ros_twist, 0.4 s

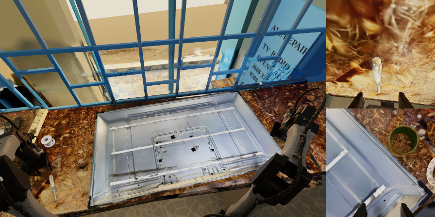R 340 -641 183, 38 -27 -88, -57 -82 1, 41. L 270 488 70, -20 -13 -97, 47 -88 2, 44. Camera -43 -66 890, 64 -4 -77, -6 -100 0

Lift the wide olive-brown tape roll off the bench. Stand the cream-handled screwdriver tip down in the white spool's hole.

right_twist: {linear: {x: 0.038, y: -0.188, z: -0.184}, angular: {x: 0.03, y: 0.02, z: -0.21}}
right_gripper: {position: 0.035}
left_twist: {linear: {x: 0.000, y: 0.002, z: -0.002}, angular: {x: 0.00, y: 0.01, z: 0.00}}
left_gripper: {position: 0.042}
